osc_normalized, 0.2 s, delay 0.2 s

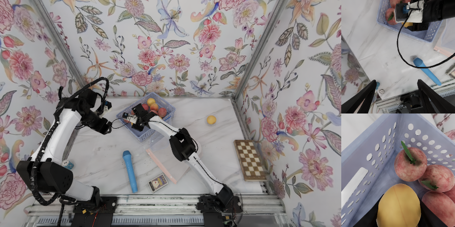R 472 168 33, 40 49 -77, 91 -30 28, 55. L 306 284 229, 25 -4 -97, -41 -91 -6, 84. Camera -139 -56 880, 64 -1 -77, 0 -100 0

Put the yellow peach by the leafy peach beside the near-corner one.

[0.000, 0.003, 0.178, 0.055, -0.061, 0.001, 0.08, 0.000, 0.000, 0.000, 0.000, 0.000, 0.000, -0.80]
